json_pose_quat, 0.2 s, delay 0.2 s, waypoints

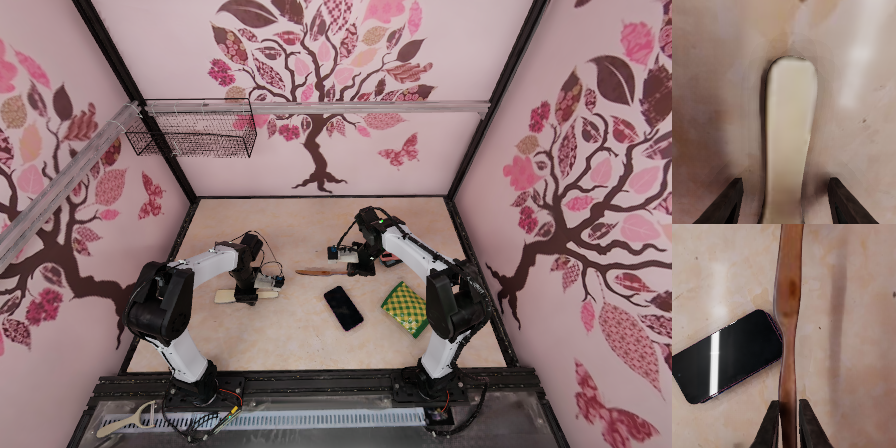R 305 -103 114, -1 42 -91, 100 2 0, 12. L 283 225 14, -1 1 -100, -100 -3 1, 59. Camera -130 -45 877, 64 -2 -77, -2 -100 0
{"right": {"position": [0.305, -0.103, 0.114], "rotation": [0.155, -0.684, -0.697, -0.153], "gripper": 0.012}, "left": {"position": [0.283, 0.225, 0.014], "rotation": [0.002, 0.719, -0.695, -0.008], "gripper": 0.059}}

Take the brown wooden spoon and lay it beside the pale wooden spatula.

{"right": {"position": [0.304, -0.103, 0.114], "rotation": [0.156, -0.680, -0.700, -0.151], "gripper": 0.000}, "left": {"position": [0.284, 0.225, 0.033], "rotation": [0.003, 0.720, -0.694, -0.009], "gripper": 0.060}}
